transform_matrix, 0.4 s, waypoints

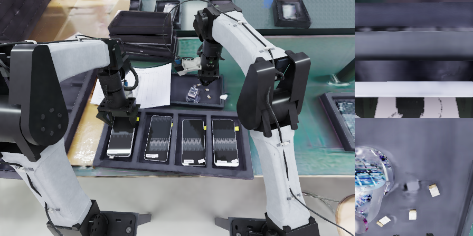R 479 -72 61, 5 1 -100, 100 -4 5, 24. L 298 210 45, -35 0 -94, 0 -100 0, 76. Camera 50 2 551, 48 4 -88, 4 -100 -3
right matrix: 0.034 0.998 0.050 0.479 0.999 -0.035 0.012 -0.072 0.014 0.050 -0.999 0.061; gripper: 0.024
left matrix: 0.936 -0.004 -0.353 0.298 -0.003 -1.000 0.004 0.210 -0.353 -0.003 -0.936 0.045; gripper: 0.076

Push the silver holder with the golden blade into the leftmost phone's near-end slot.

right matrix: 0.036 0.998 0.045 0.479 0.999 -0.037 0.011 -0.072 0.013 0.044 -0.999 0.061
left matrix: 0.935 -0.011 -0.355 0.294 -0.008 -1.000 0.009 0.210 -0.355 -0.006 -0.935 0.022; gripper: 0.060
